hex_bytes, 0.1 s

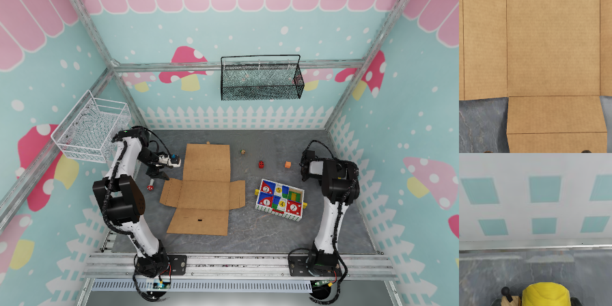R 539 866 477, 94 35 -2, -2 1 -100, 43. L -279 730 432, 42 91 -2, -6 1 -100, 56. Camera 881, -1 80 59, 100 1 0

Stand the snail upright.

7FE7F98007F17FA7ED620800800800800800800687
